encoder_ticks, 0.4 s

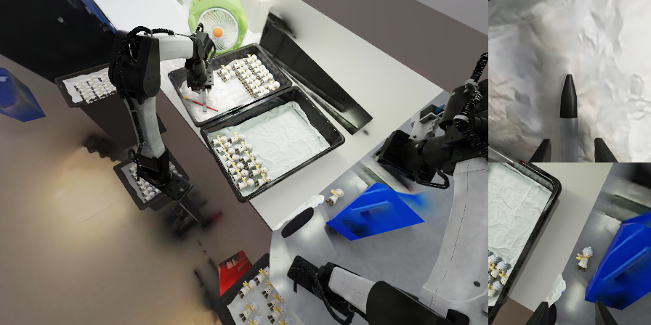R joints 8 82 98 -84 -7 8, 285 -246 285, 35 18 -92, 7 -98 -17, 37. L joints 13 111 80 -47 -5 -25, 389 417 57, 18 13 -98, 63 -78 1, 34. Camera -84 -90 721, 38 24 -90, 54 -84 0
2144,2979,3163,1091,1964,2139,37,2197,3309,2955,1509,1991,1763,34

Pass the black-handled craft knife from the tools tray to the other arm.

2144,2979,3163,1091,1964,2139,36,2202,3325,2933,1542,1991,1766,36
